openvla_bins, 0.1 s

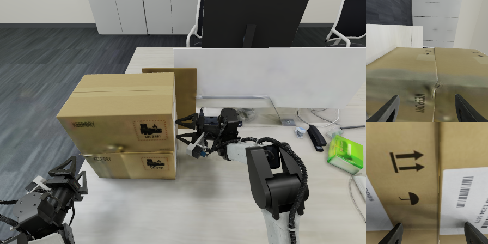R -14 29 723, -99 -8 10, -1 -73 -68, 75. L -337 145 623, 1 -66 75, -5 -75 -65, 74. Camera 693, -1 -71 -71

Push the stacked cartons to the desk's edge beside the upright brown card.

122 128 128 128 127 127 204 128 128 128 128 128 128 203
